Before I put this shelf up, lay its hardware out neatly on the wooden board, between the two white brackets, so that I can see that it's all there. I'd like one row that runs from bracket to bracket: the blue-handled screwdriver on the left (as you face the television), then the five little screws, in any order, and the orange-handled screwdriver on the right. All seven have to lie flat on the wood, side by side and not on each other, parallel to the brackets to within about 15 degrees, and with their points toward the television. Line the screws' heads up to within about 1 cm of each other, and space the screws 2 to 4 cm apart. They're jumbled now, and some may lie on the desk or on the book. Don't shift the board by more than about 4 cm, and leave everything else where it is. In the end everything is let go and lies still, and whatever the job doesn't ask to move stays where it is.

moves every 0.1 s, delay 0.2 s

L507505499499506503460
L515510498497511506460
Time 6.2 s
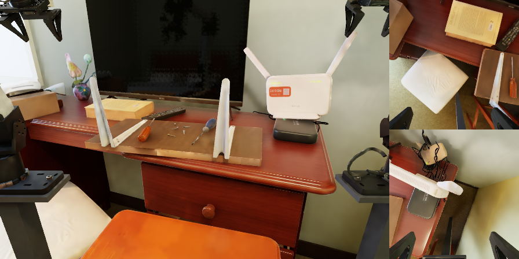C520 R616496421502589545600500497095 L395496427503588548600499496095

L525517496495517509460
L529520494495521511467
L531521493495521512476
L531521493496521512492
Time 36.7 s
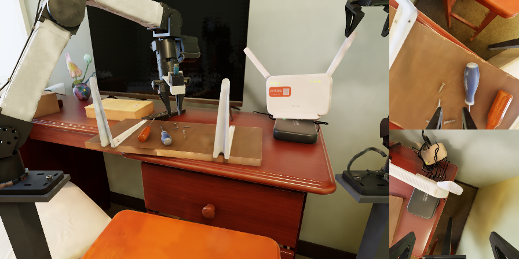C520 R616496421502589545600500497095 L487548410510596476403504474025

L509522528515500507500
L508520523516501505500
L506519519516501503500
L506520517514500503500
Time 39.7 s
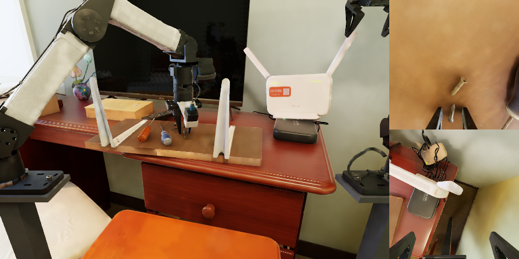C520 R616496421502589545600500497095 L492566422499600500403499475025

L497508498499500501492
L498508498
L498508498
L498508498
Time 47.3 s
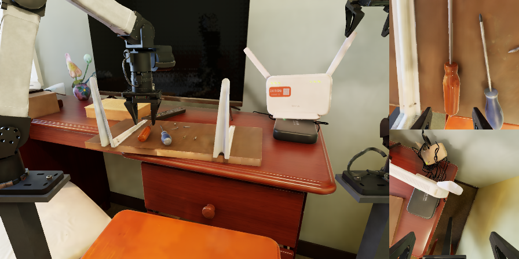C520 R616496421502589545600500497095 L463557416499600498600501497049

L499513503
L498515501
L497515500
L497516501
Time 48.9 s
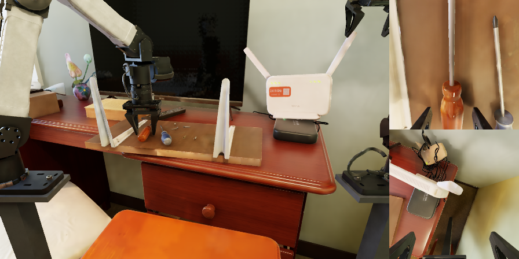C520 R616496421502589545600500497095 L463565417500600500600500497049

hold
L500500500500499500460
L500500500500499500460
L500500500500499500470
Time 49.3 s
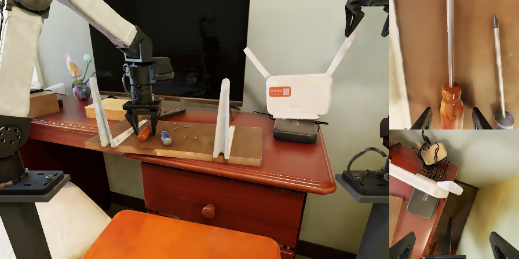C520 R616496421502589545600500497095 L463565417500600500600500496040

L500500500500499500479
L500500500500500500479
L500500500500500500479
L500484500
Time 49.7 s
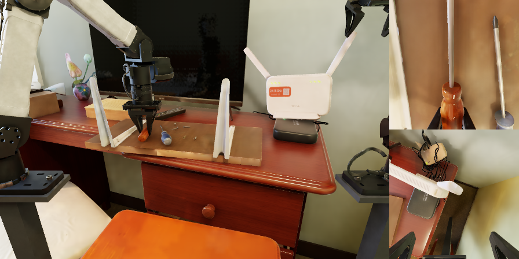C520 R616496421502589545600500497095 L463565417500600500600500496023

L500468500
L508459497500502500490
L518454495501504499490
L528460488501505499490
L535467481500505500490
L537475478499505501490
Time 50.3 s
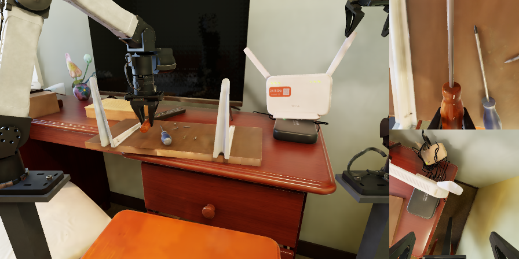C520 R616496421502589545600500497095 L466557418500600500600500495023

L537483479499504502490
L536488479498503502490
L537489480498502502490
L526490485
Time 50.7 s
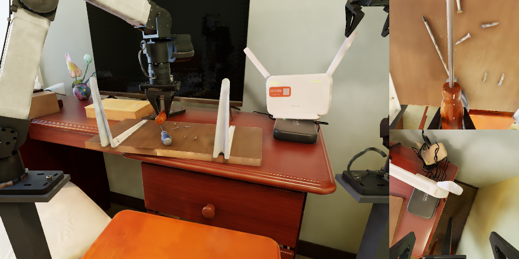C520 R616496421502589545600500497095 L479550413502600501599498487023

L527490485499501501490
L528491482499502502490
L537490481499503501490
L528492484
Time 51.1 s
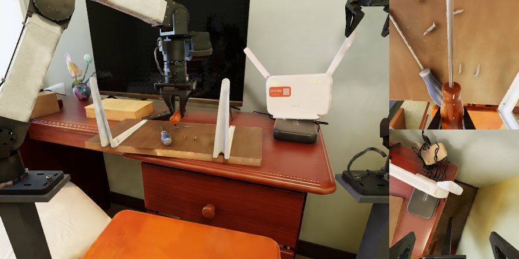C520 R616496421502589545600500497095 L490549408502600501599499484023

L526499482499502502490
L526504482499502503490
L533508482499503502490
L523506486
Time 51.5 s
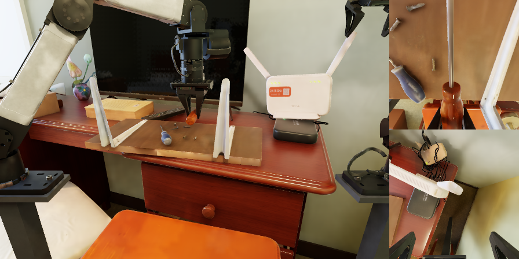C520 R616496421502589545600500497095 L501548404502600501598498479023

L512512488
L503515492499501502490
L503519495
L504522496500501501490
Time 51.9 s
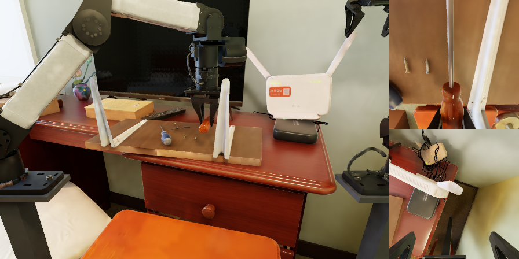C520 R616496421502589545600500497095 L509553400501600500597499476023

L505517496
L505513497
L505510498
L504511499
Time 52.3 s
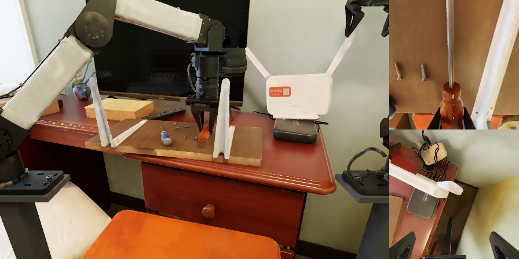C520 R616496421502589545600500497095 L508559400499600499597501476023

L504510498
L503510498
L503511498
L502511498
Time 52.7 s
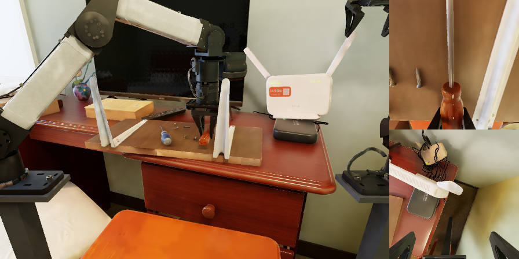C520 R616496421502589545600500497095 L509561400500600500597500476023

L503507498
L503504498
L502502498
L502502497
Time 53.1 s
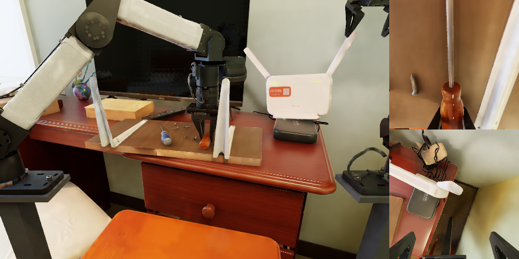C520 R616496421502589545600500497095 L509564400500600500597500476023

L501501497
L501501497
L501502497
L501501497
L500501498
hold
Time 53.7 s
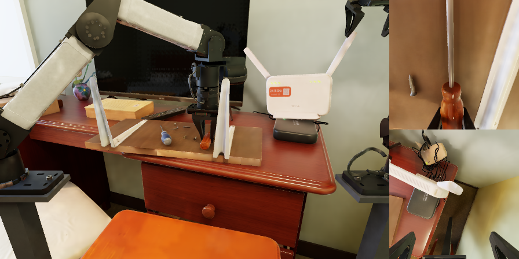C520 R616496421502589545600500497095 L509564400500600500597500476023

hold
hold
L500499501500500500516
L500499501500500500516
L500499501500500500514
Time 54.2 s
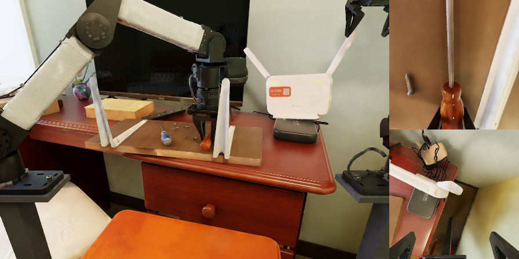C520 R616496421502589545600500497095 L510565399500600500597500475023

hold
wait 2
L500483500
L500467500
L500455500500499499500
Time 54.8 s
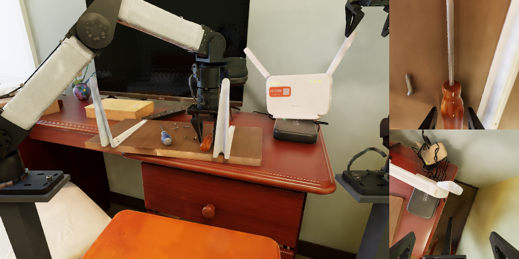C520 R616496421502589545600500497095 L510564399500600500597500475037

L496453499500498500500
L477464499499492502517
L462472501498487503517
L458476501499485503509
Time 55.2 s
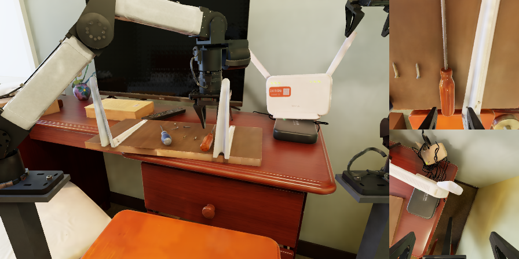C520 R616496421502589545600500497095 L512553400503600501597498476041

L457476507500483500500
L458480510501482497500
L458486509501482497500
L463497510502481496500
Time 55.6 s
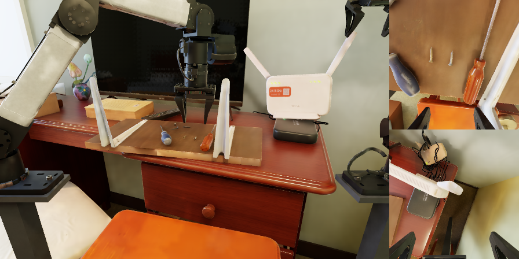C520 R616496421502589545600500497095 L499550400497600498599503490053

L469505510503481494500
L473510509503483495500
L486514509504485494500
L498514509504488493500
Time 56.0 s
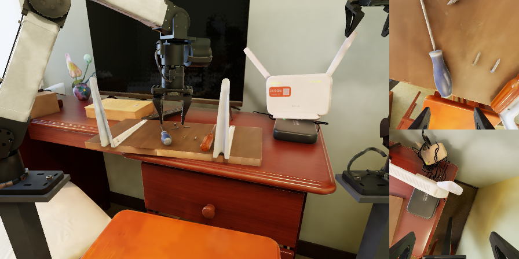C520 R616496421502589545600500497095 L483552402494600497599506508053

L503514507504490493500
L504511506504492494500
L504504506503494494500
L504502506503496495500
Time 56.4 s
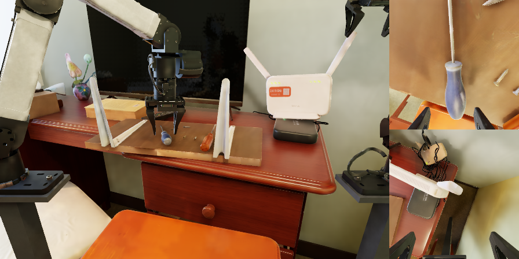C520 R616496421502589545600500497095 L480560403496600497598505519053

L503502505502497496500
L502504504502498497500
L501505503501498497500
L500506503
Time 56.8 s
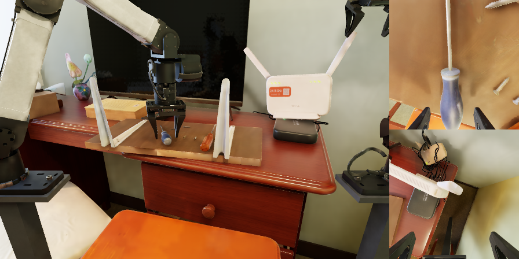C520 R616496421502589545600500497095 L481562403498600499597502522053

L500507502
L500506502
L499504502
L499503501
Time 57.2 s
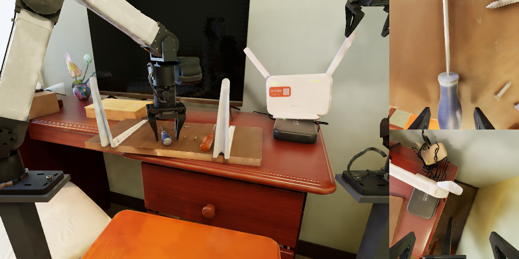C520 R616496421502589545600500497095 L481564404500600500597500523053

L498502501
L498502501
L498502501
hold
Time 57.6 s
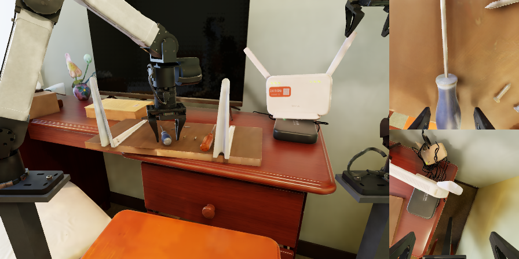C520 R616496421502589545600500497095 L481565404500600500597500523053

hold
hold
hold
hold
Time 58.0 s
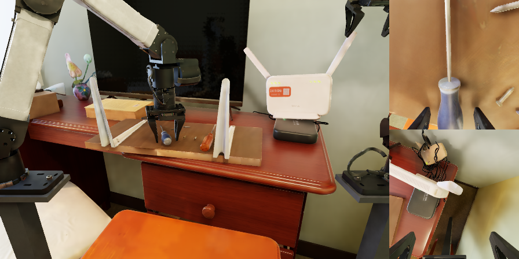C520 R616496421502589545600500497095 L480565404500600500597500524053

L501499499500500500460
L500499499500500500460
L500499499500500500466
L500499499500500500474
L500499499500500500474
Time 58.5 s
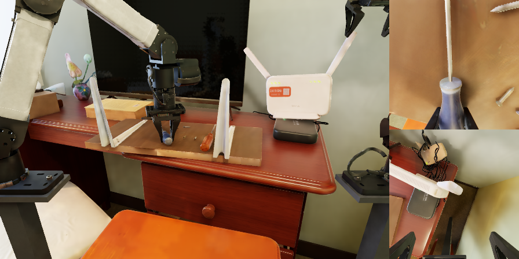C520 R616496421502589545600500497095 L481565404500600500597500524027

L500499499500500500474
L500486499
L500473499
L493466502500507500490
L487462505501513499490
L473467509501519499490
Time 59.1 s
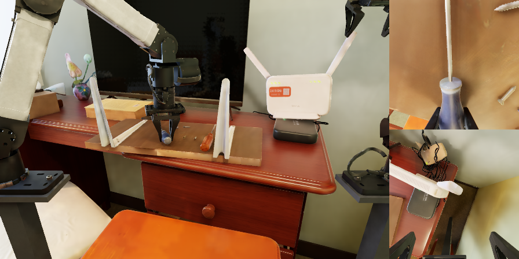C520 R616496421502589545600500497095 L480564404499600499597501524027

L463473511501523499490
L467483508500520500490
L464493506499522501490
L467498506500523501490
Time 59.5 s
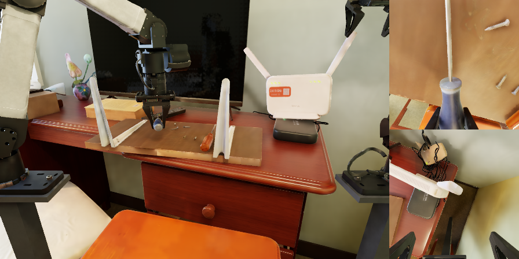C520 R616496421502589545600500497095 L473556408501600500599499512027

L470499506500520500490
L480502508502520498490
L490505509503520497490
L493509507503519497490
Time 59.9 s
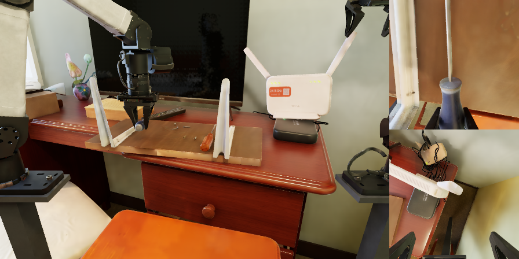C520 R616496421502589545600500497095 L461557409498600497600502496027

L496507508503516497490
L500505508504512496490
L503503508504508496490
L504504507504506497490
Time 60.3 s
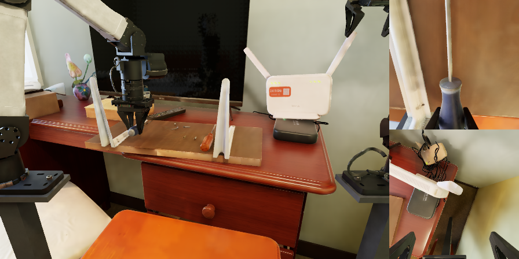C520 R616496421502589545600500497095 L457561409497600496598502482027

L504503507503504497490
L504505506503504498490
L503506505502503498490
L502505505502503498490
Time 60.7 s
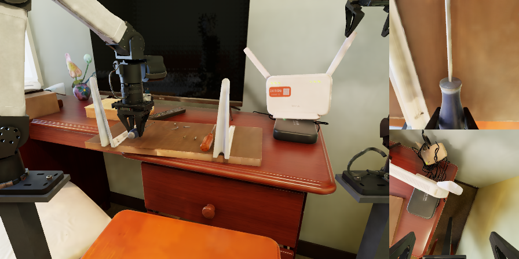C520 R616496421502589545600500497095 L457563410499600498597501478027

L502503504502503499490
L502502504
L502501504
L502501504
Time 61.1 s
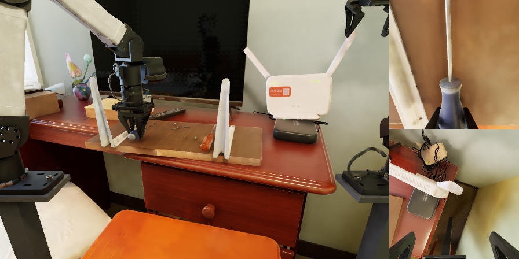C520 R616496421502589545600500497095 L458564410500600499597500477027

L501501503
L501501503
L500501502
hold
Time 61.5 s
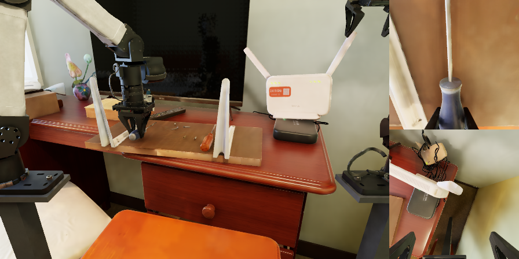C520 R616496421502589545600500497095 L458564410501600500597499475027

hold
hold
L499500501500499500515
L500500501500499500515
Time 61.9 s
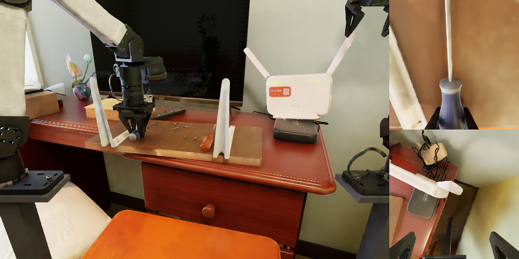C520 R616496421502589545600500497095 L458564411501600500597499474027

L500500501500499500514
hold
hold
hold
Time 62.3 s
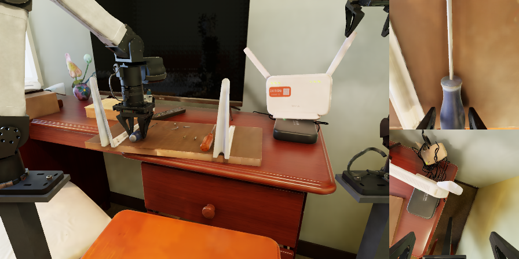C520 R616496421502589545600500497095 L458565411501600500597499475040

L500482500
L500465500
L501453501500502500500
L501446501501505499500
L507455503500513498481
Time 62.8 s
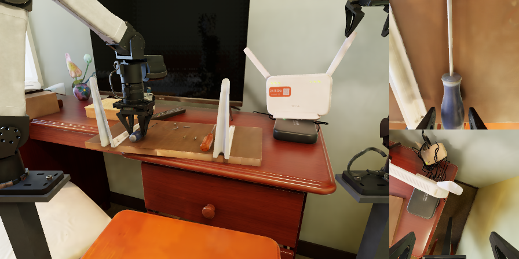C520 R616496421502589545600500497095 L459561411500600499597500475041

L512466505500520498481
L520479509499525498490
L526490511498528498500
L531498512498530498500
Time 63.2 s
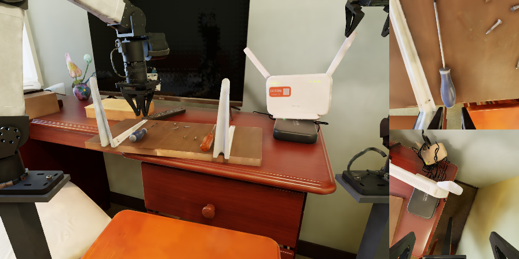C520 R616496421502589545600500497095 L463548416504600503593498464023

L533499512499531497500
L535498513500532496500
L537497513500532496500
L537500513500532496500
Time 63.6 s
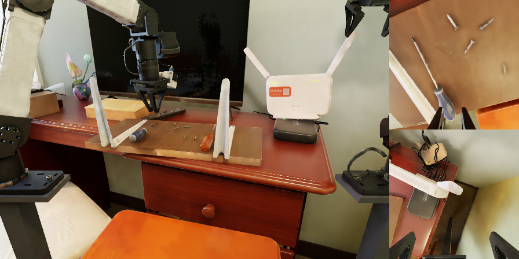C520 R616496421502589545600500497095 L471548423505600503581498442023

L536502512500532496500
L535506510500532496500
L535508510500532495500
L533512508501533495500
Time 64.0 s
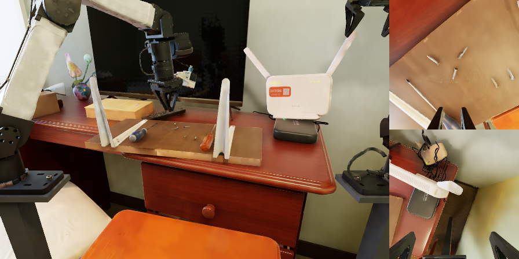C520 R616496421502589545600500497095 L482550430508600504561498421023

L529514506501532495500
L522509501501524496500
L520509501502523494500
L519509500502523493500
